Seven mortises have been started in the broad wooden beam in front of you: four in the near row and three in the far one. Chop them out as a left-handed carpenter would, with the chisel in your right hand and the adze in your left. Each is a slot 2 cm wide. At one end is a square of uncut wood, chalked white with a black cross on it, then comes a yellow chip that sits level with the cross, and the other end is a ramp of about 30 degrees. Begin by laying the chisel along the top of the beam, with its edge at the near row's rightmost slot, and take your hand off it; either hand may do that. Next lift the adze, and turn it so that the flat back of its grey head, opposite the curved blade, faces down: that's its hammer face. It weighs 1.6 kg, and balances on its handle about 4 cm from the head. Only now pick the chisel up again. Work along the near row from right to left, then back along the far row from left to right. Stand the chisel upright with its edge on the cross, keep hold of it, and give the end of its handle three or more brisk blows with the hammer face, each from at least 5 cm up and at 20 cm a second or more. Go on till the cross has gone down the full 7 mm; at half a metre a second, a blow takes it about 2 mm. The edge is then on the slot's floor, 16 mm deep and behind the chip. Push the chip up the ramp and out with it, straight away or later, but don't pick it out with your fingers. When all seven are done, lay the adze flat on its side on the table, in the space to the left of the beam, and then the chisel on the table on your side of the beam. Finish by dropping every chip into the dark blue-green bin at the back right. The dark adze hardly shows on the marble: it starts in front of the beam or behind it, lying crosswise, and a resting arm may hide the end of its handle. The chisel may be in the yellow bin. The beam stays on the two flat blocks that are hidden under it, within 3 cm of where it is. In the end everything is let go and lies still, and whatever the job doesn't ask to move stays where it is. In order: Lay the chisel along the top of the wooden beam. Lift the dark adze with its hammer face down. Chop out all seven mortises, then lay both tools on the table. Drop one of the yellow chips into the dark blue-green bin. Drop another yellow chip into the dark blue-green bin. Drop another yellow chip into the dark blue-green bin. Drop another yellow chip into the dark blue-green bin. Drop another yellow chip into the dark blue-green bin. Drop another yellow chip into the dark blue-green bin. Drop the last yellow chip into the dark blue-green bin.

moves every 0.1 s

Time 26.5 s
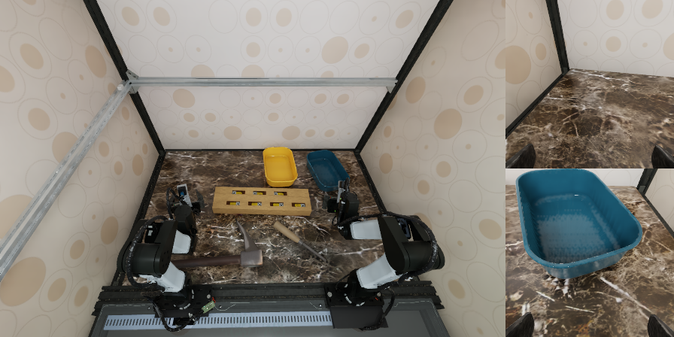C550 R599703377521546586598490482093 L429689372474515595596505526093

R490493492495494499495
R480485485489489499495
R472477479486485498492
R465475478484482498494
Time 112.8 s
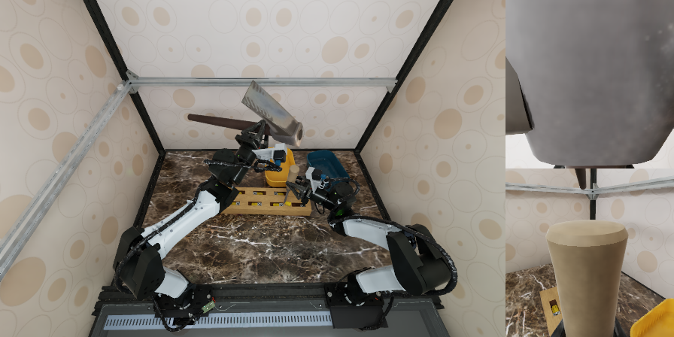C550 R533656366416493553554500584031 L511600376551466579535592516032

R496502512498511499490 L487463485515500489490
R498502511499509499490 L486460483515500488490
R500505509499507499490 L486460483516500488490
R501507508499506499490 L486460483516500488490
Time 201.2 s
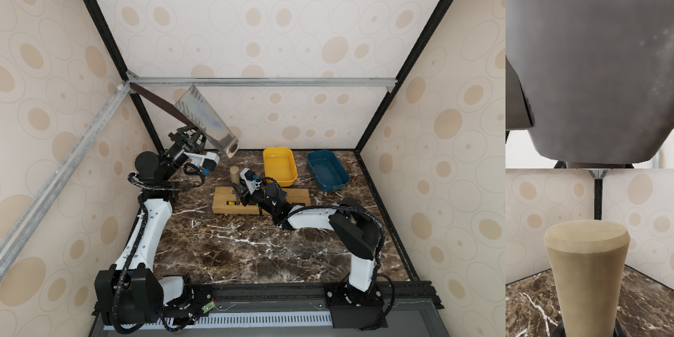C550 R482665370421501561561502579031 L466598372564466569513593533032

R498515501498500497490 L500490494507500501490
R497517501498500497490 L500489493507500501490
R498516501498500497490 L500489493507500501490
R498519501497500497490 L501489493507500501490
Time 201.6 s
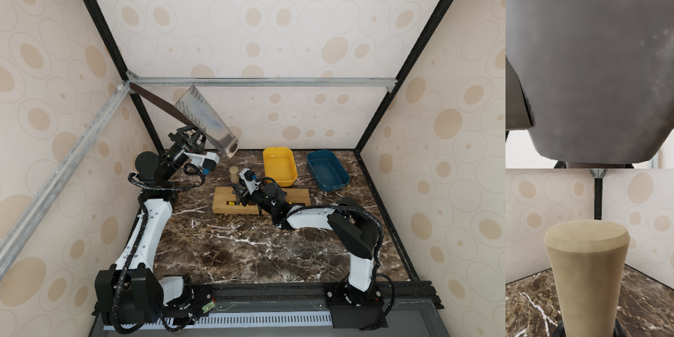C550 R481666370421501561561502579031 L466598372564466569514593533032

R498522501497500496490 L501489493507500501490
R498523501497500496490 L501489493507500501490
R498526501496500495490 L500489493507500500490
R498529500495500494490 L501489493507500500490
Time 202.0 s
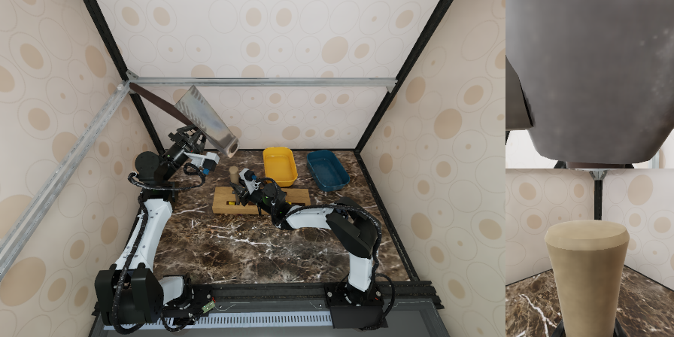C550 R481666371421500561561502579031 L466598372564466569513593534032

R498529500495500494490 L501489493506500500490
R499529500495500494490 L500489493506500500490
R499529500495500493490 L500489493506500500490
R499529500495500493490 L500489493506500500490
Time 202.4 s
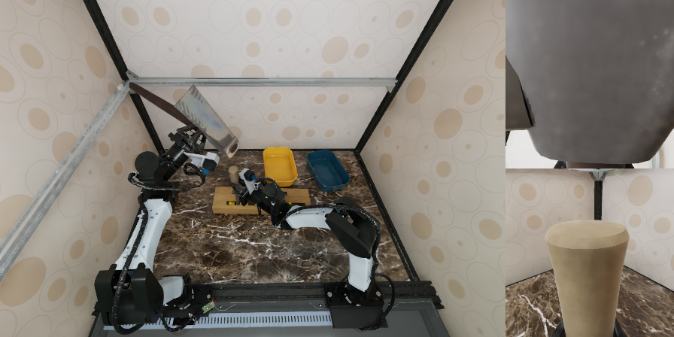C550 R481666371421500561561502579031 L466598372564466569513593534032

R499529500495500493490 L500489493506500500490
R499529500495500493490 L500490494506500500490
R500500500500500500490 L500490494506500500490
R500500500 L500491495506500500490
L500491495506500500490
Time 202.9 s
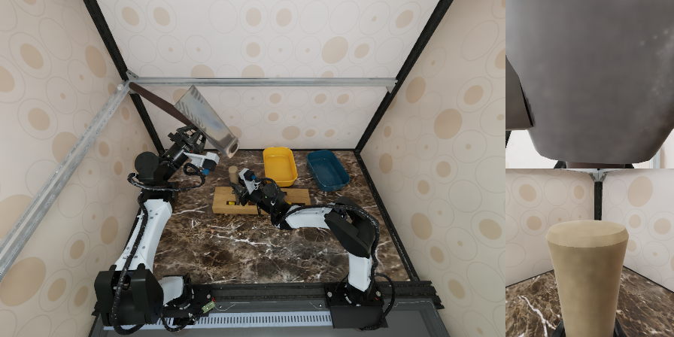C550 R481666371421499561561502579031 L466598372564466569513593534032

L500491495506500500490
L500519510498498502490
L499585537481495507490
L499653551463493513490
L500642547464495512490
L501609536470498508490
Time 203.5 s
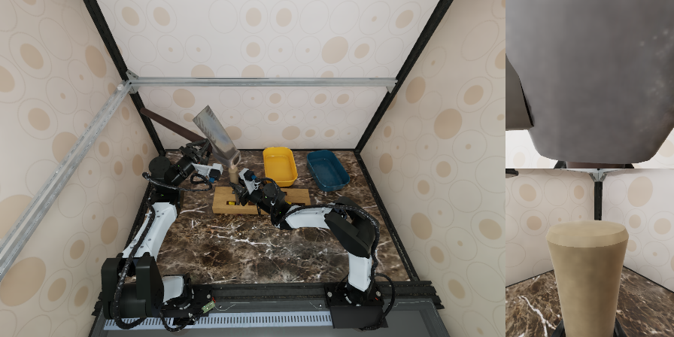C550 R481666371421499561561502579031 L465622380561485578504599516032

L502586520477500507490
L506532502497503506490
L510508496509507510490
L510508495509508510490
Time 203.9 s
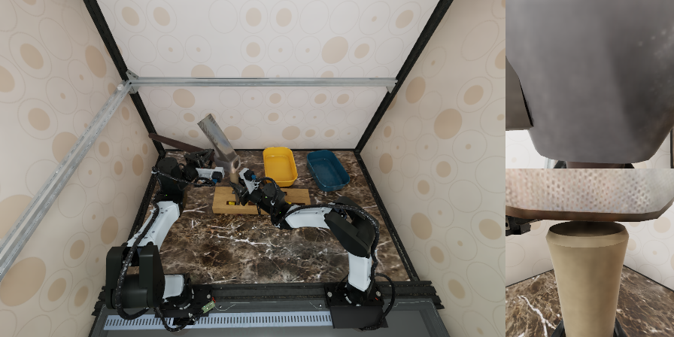C550 R481666371421500561561502579031 L463642386556506583507599489032

L510509495508508509490
L510509495508508509490
L511509495508508509490
L510509495507508508490
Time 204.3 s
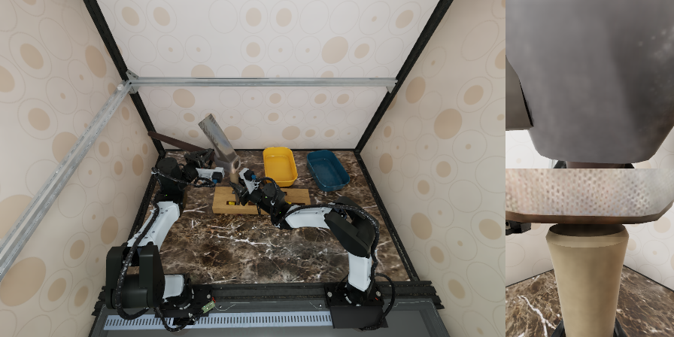C550 R481666371421500561561502579031 L463641385556504583505600492032

L509510496506507507490
L509511496504507506490
L509513497501506505490
L508514498499506504490
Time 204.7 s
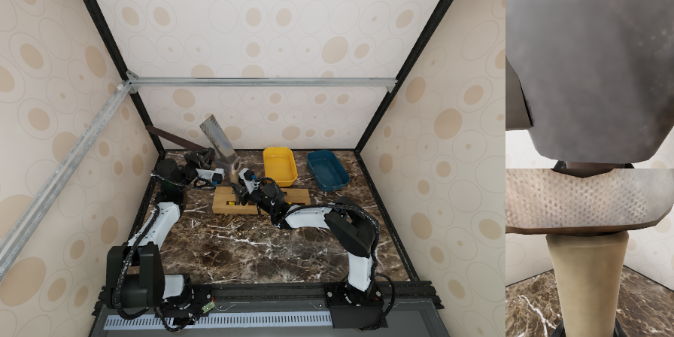C550 R481666371421500561561502579031 L463639385557500582501600500032

L507516498497505503490
L507517498495505502490
L506517498495504502490
L506517498495504502490
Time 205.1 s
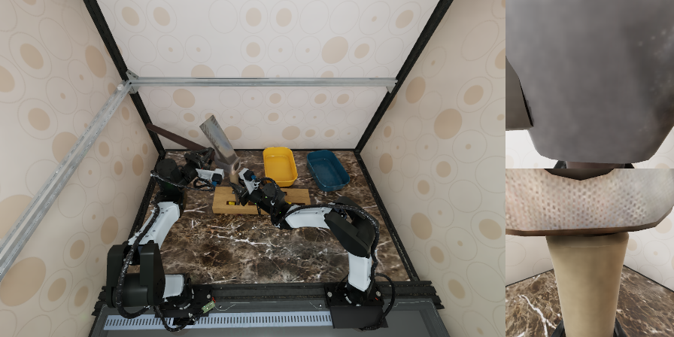C550 R480666371421500561561502579031 L464639385558499582500600501032

L506516499495503502490
L506485496503503499490
L506418481520504493490
L507354455537507488490
L507356456536507488490
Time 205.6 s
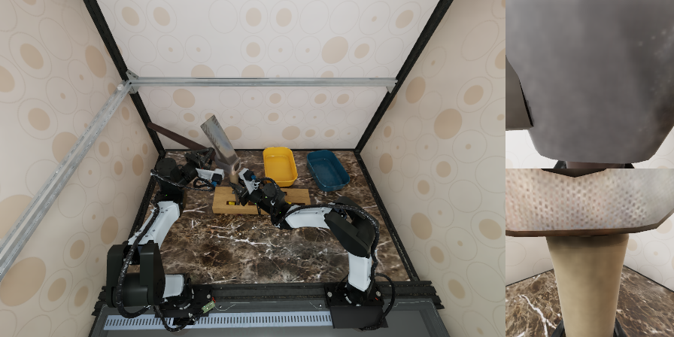C550 R480666371421500561561502579031 L465638384561500579500600501032

L505359457536506487490
L497363460536501486490
L490369464534497486490
L488372465533496485490
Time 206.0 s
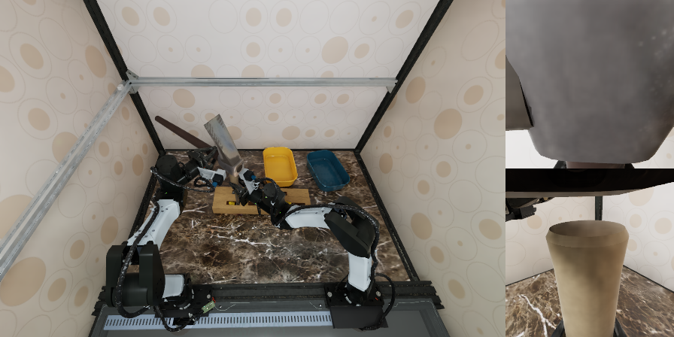C550 R481666371421500561561501579031 L469636383566499575499600503032

L488372465533496485490
L489375465533496485490
L491384466531497486490
L492401471528497487490
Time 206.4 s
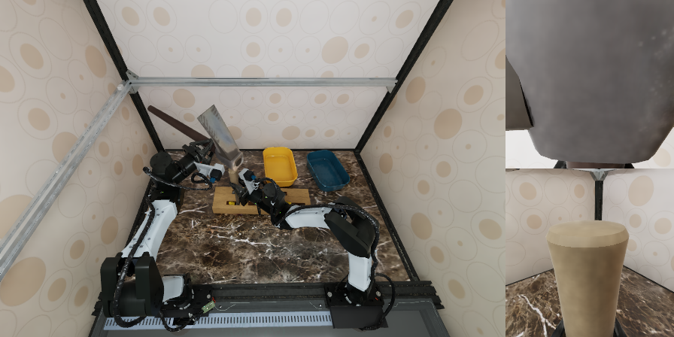C550 R481666371421500561561501579031 L468623380566489575502599512032

L493395463530500486490
L493420472524500488490
L494446481517500490490
L494469490511499492490
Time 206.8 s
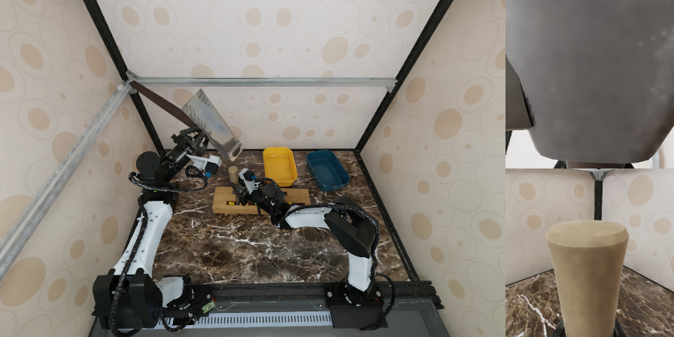C550 R481666371421500561561501579031 L468598370565468569508593536032

L494487500505499493490
L493496506501499493490
L493498508499499493490
L494497508500499493490
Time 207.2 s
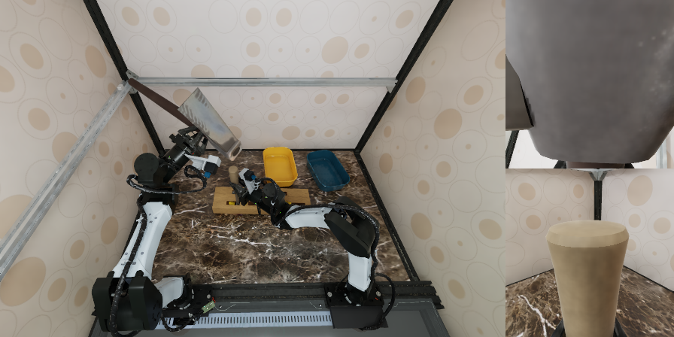C550 R481666371421500561561501579031 L468597369565466568510593536032

L494497507501498494490
L495496506503498496490
L495493501505497497490
L497489496508498499490
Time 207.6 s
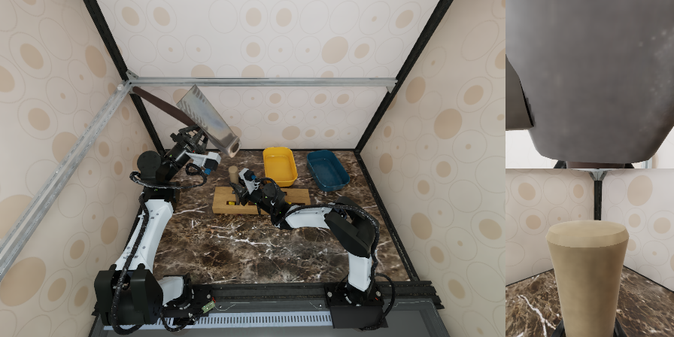C550 R481666371421500561561501579031 L467599373563468571514594530032

L499487491509499500490
L501487489510500501490
L502487488510501502490
L502487488510501502490
L502516504502499504490
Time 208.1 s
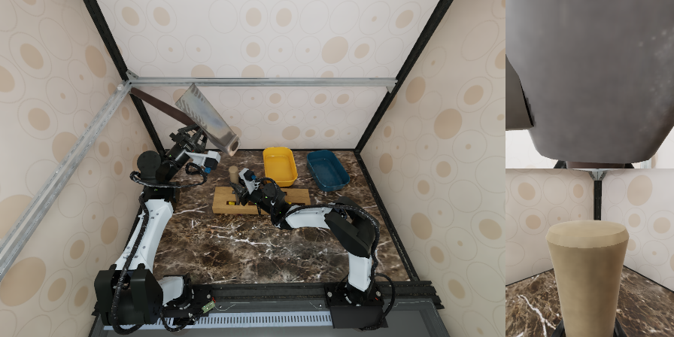C550 R481666371421500561561501579031 L466599374561467572515594530032

L501581530485497510490
L501646544468496516490
L501632539470497513490
L500626530468499512490
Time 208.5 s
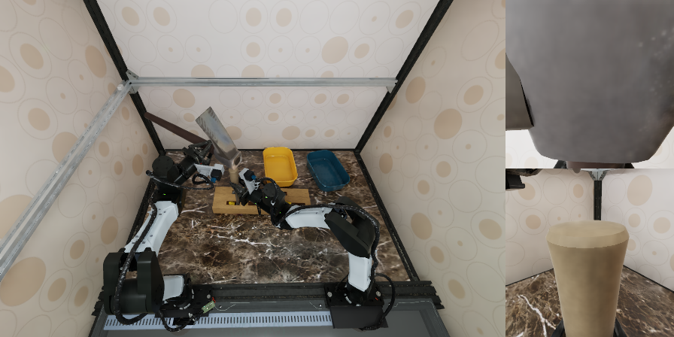C550 R481666371421500562562501579031 L465634384559496580504600502032

L502569511483501507490
L506512496503505506490
L507504494510506512490
L507505494509506511490
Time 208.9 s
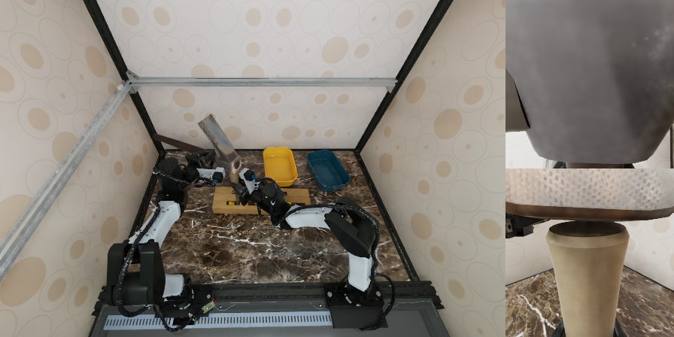C550 R481666371421500562562502579031 L464643386558505582508599489033

L507506494508506511490
L507506494508506511490
L507506494508506510490
L507507494506505509490
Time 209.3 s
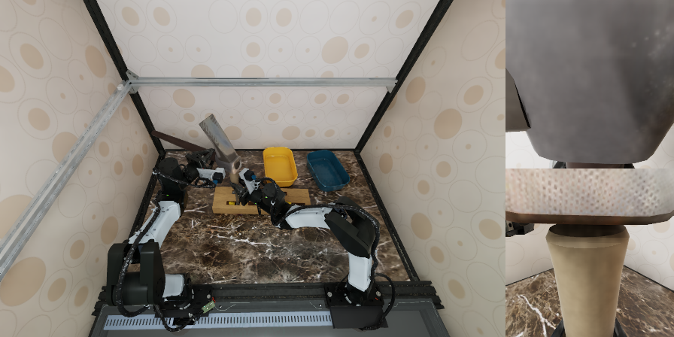C550 R481666371421500562562502579031 L465641386558503581505600493033

L506509495504504508490
L505511495502504506490
L505513496500504504490
L504514497498503503490
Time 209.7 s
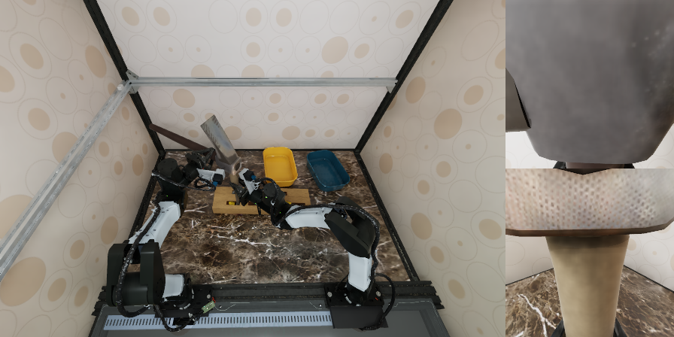C550 R481666371421500561561501579031 L465640385559499581500600501033

L504516498495503502490
L504516498494503502490
L504516498495503502490
L504479495504503498490
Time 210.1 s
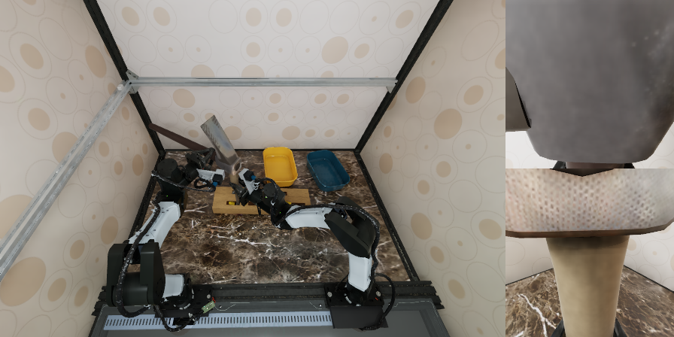C550 R481666371421500561561501579031 L465639385559499581500600501033

L505399475524505491490
L505400476524504491490
L505327441544508485490
L504328443545507485490
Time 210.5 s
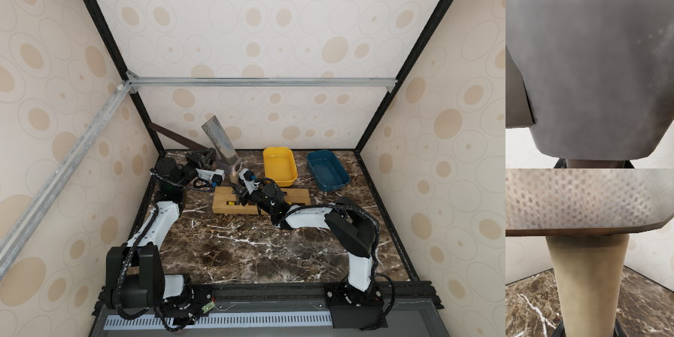C550 R481666371421500561561501579031 L466637383562500579500600500032

L502332445545505484490
L499346449543502484490
L496367455538501484490
L495383462532500484490
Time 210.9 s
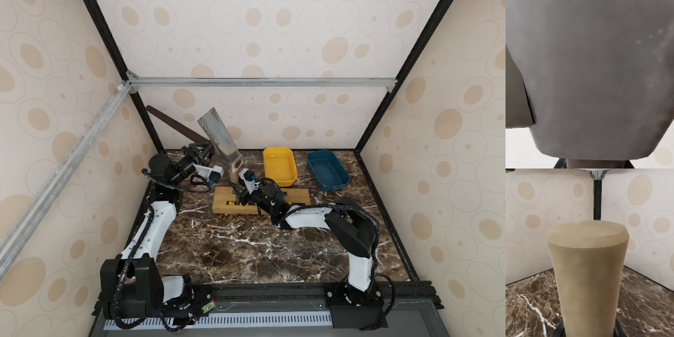C550 R481666371421500562562501579031 L468623378566490574500599514032

L493390467529499483490
L492394469528498484490
L492400470528498485490
L493379452535500484490
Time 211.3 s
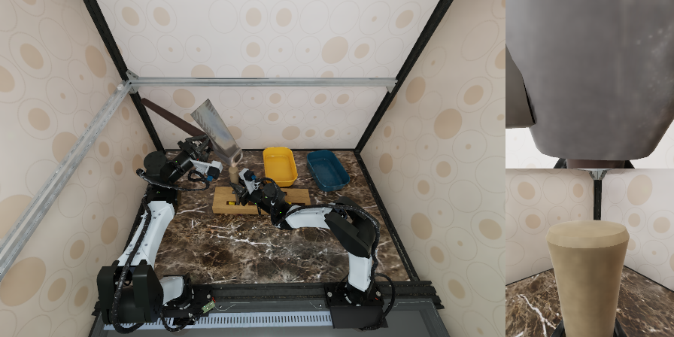C550 R481666371421500562562501579031 L468614376566483573504598519032

L493398457531501485490
L494422466524501488490
L494452479517500490490
L494478496507500491490
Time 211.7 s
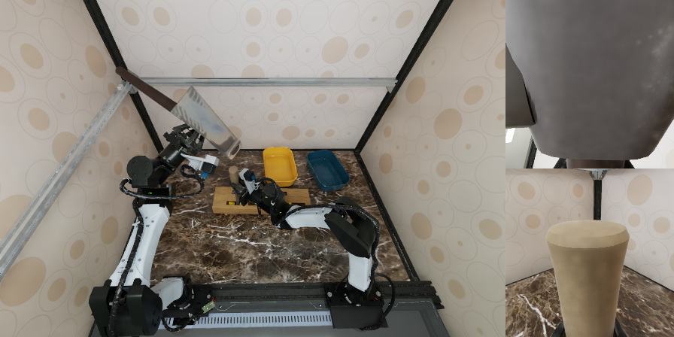C550 R481666371421500562562501579031 L468587362566458562509587549032

L494496510498500491490
L493504518493500490490
L492506520492500490490
L492505518493499491490
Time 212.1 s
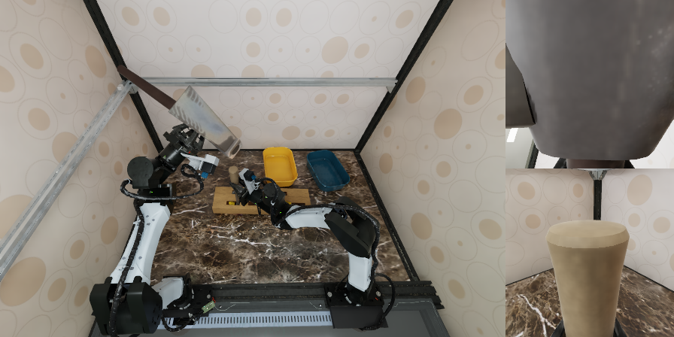C550 R481666371421500562562501579031 L468588364566458562512588546032

L492500512496498493490
L493494502500497495490
L496490494504498497490
L499489490507499500490
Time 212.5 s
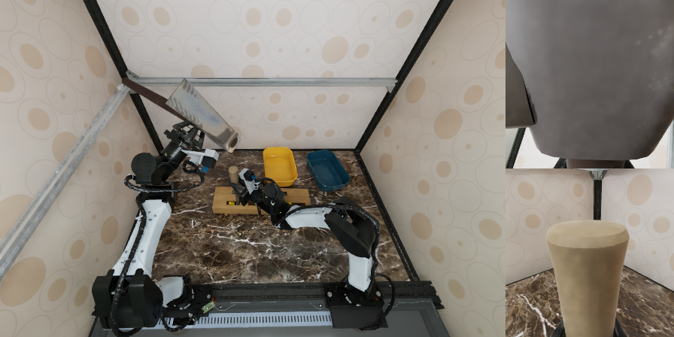C550 R481666371421500562562501579031 L466590369561459567517590540032

L501490488507500502490
L503490488507501502490
L503491488507501503490
R497498499 L503491488507501503490
R495497499501499501490 L503491488507501502490
R494496499 L503491488507501502490
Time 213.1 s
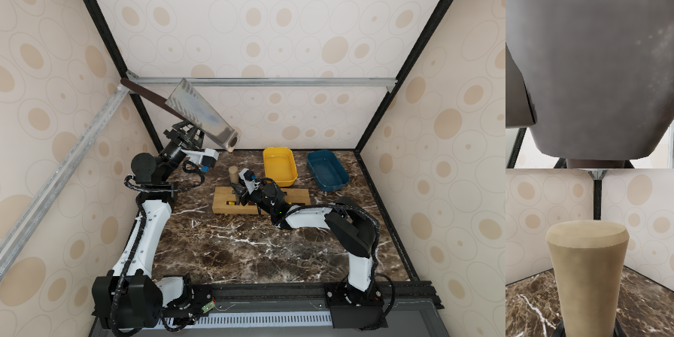C550 R481666371421500562562501579031 L466590368561458567517590540032

R495496500 L502491489507501502490
R495496500 L502493491506501502490
R495496500 L502494493505502502490
R495496500 L502496495505502501490
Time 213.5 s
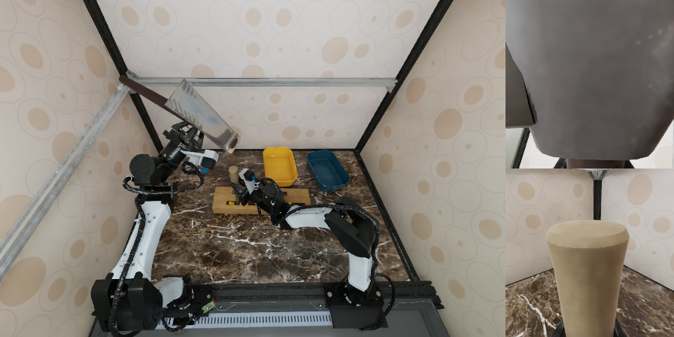C550 R481666371421500562562502579031 L466589367562458566516589542032

R495496500 L502495496504501500490
R495496500 L501495496504500500490
R496497499 L499494497504500499490
R498497499 L499494497505500499490
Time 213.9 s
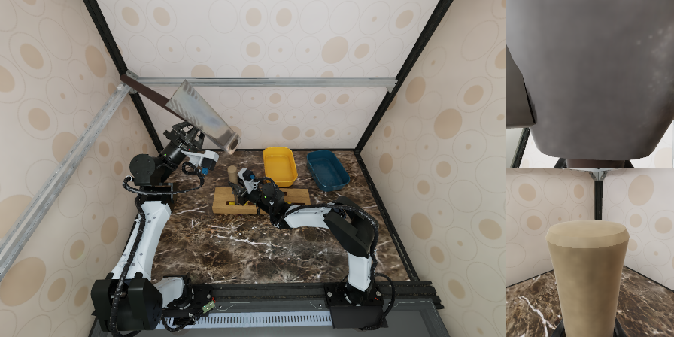C550 R480666371421500561561502579031 L467589367563458566516589542032

R499498500 L499494497504500499490
R500498501 L499494497505500500490
R500498501 L499494497505500500490
R501498500 L500494496505500500490
R501498500 L500494496505500500490
R501497500 L500494496505500500490
R501498500 L500494496505500500490
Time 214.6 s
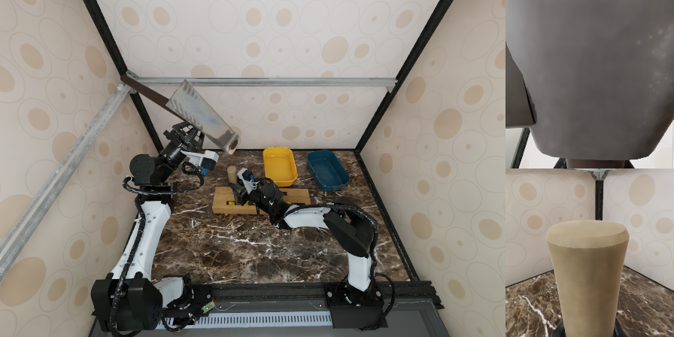C550 R479666371421500561561502579031 L467589367563458566516590542032

R501498500 L500494496505500500490
R501498500 L500494496505500500490
R501498500 L500494496505500500490
R501498500 L500493495505500500490
R501498500 L500492494505500500490
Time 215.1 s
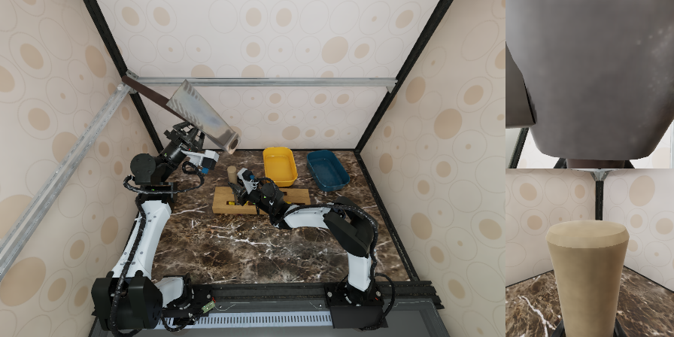C550 R479666371421499561561501579031 L467590367563459566516590541032

L500491493506500500490
L500491493506500500490
L500491493506500500490
L500491493506500500490
L500491493506500500490
R497501500 L500491498506500501490
R493501499500499500490 L499491503506501502490
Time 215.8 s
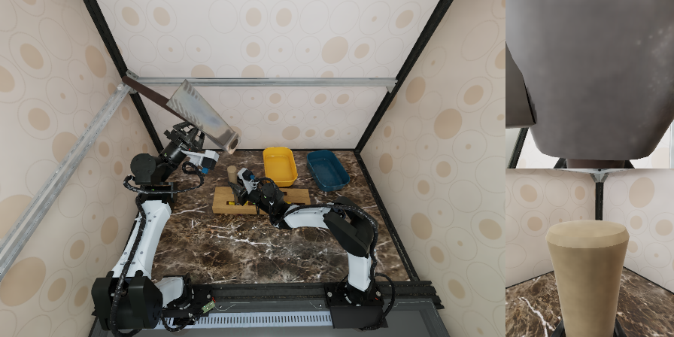C550 R479665371421499561561501579031 L467590368563459566517590540032

R490502499 L498491508506501502490
R486502499500498501490 L498488510507502503490
R485501498 L497481507509502503490
R485499497501498501490 L498473501512502504490
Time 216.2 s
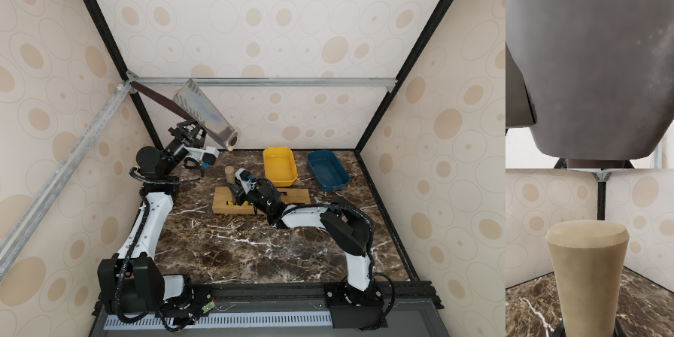C550 R477666371420498560560501580031 L465596377564465569516593533032

R486496497 L499467496514503505490
R487494497501498502490 L501465493515504505490
R487493498501498502490 L502466493515504505490
R487494497 L502469495515504505490
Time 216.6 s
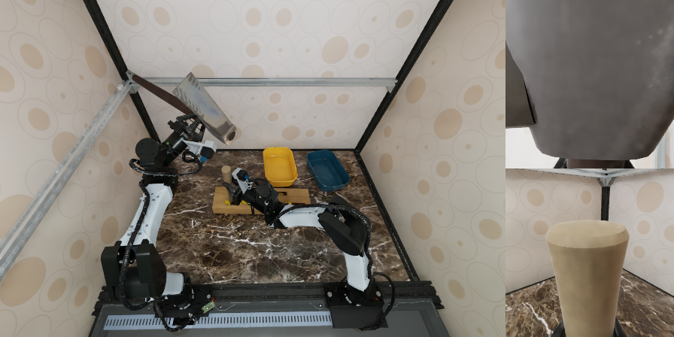C550 R474664371419496559559501581031 L465595382566466567515593533032

R486495497501498502490 L501472497514504505490
R486495497 L500473498514503505490
R487496497501498502490 L499473493513502504490
R488495497 L500472487513501503490
